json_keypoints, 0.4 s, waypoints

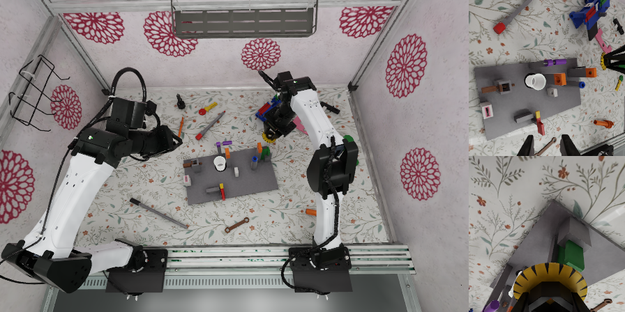R 414 -160 146, -2 25 -97, -72 -67 -16, 29. L 306 144 285, 41 -47 -78, 3 -85 53, 22. Camera -42 -35 905, 44 1 -90, -1 -100 -2
{"right": {"points": [416.5, -191.0, 261.7, 431.1, -144.0, 149.6, 396.0, -176.8, 141.9]}, "left": {"points": [256.4, 200.2, 378.2, 306.8, 126.0, 295.7, 305.5, 162.0, 273.4]}}

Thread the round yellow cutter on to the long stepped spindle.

{"right": {"points": [400.7, -168.2, 312.7, 410.5, -111.3, 207.0, 394.8, -122.5, 201.4]}, "left": {"points": [262.2, 154.3, 388.1, 320.7, 74.4, 317.2, 316.7, 106.5, 290.3]}}
